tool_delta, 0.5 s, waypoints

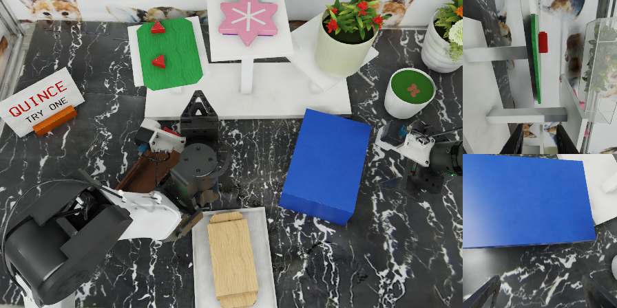R 295 727 338, -51 80 31, 36 -13 92, 87. L -67 678 443, -6 2 100, 6 -100 2, 33. Camera 836, -1 90 44, 100 1 0

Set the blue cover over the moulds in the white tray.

R482483542516492502501 L439468474513460536467
